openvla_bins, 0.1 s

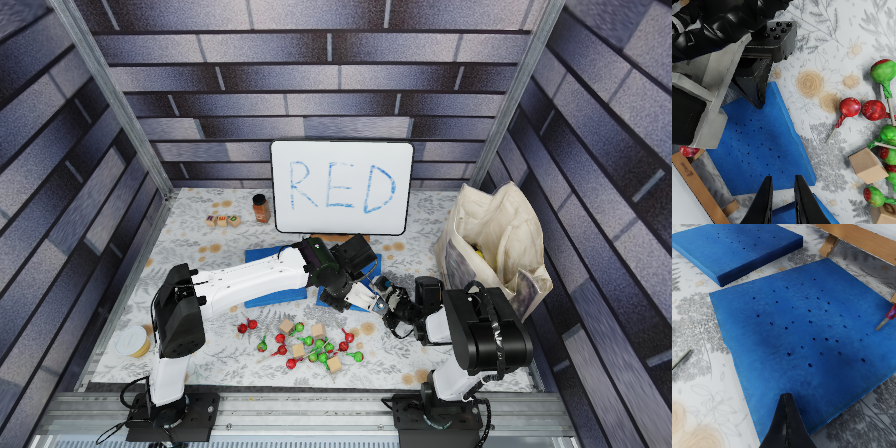R 107 218 912, -69 -7 72, 59 -63 50, 0. L 37 181 802, 29 45 84, -51 82 -26, 17. Camera 873, 0 -64 -77

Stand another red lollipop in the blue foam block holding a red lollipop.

128 128 128 128 128 128 0 127 136 131 130 125 139 44
